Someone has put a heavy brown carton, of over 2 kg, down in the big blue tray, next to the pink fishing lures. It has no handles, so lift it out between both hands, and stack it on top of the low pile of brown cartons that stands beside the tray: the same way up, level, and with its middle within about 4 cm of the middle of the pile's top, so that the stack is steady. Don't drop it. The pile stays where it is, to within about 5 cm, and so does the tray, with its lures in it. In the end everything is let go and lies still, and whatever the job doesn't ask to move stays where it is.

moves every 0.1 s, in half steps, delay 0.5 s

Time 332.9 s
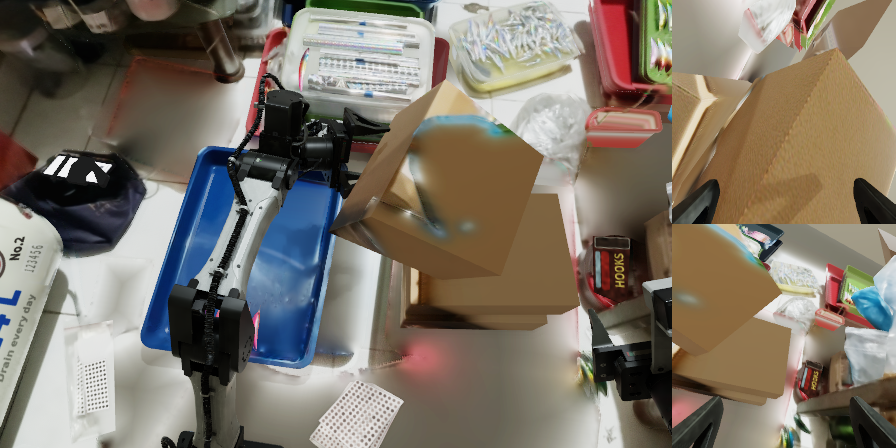C567 R590635279508547588593465510090 L522673354596524514514415550095

L600522455535494488500
L604526447535498484500
L605530437535502482500
L607536433531502478500
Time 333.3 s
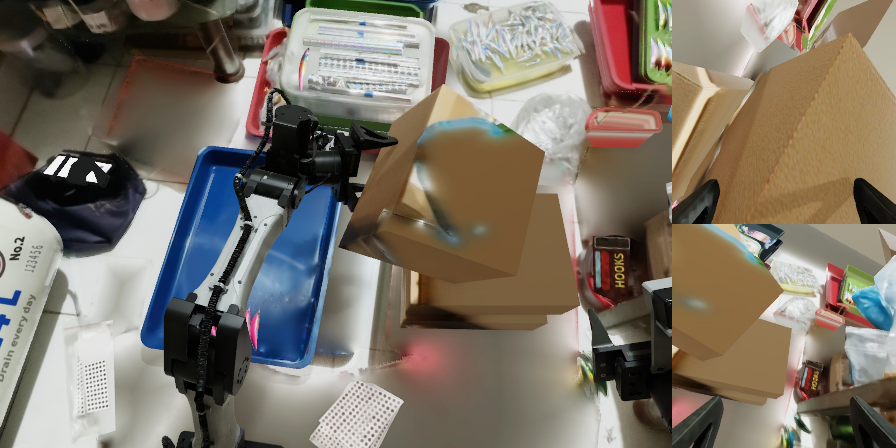C567 R590635280508547588593465510090 L527672349595524520512412547095

L607540433529504477500
L599544437525502475500
L500500500500500500500
L500500500500500500500
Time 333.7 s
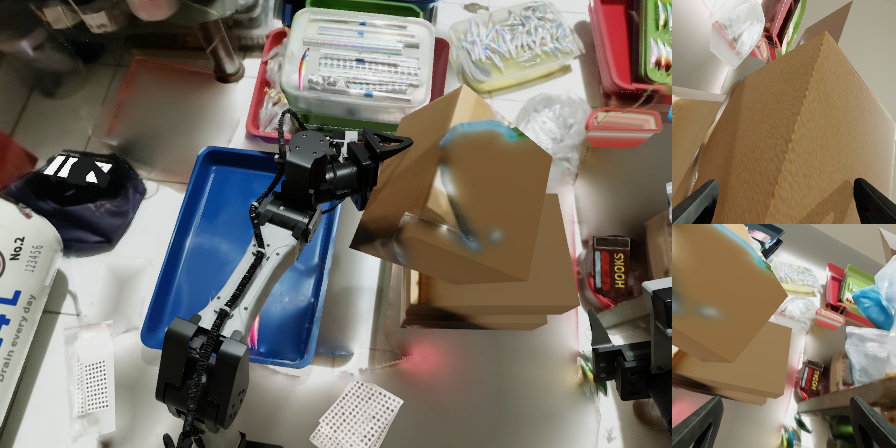C567 R590635280508547588593465510090 L533668346593512536501405530095

L512504501506502500500
L512494505514502495500
L512494503514502495500
L504484508518500493500
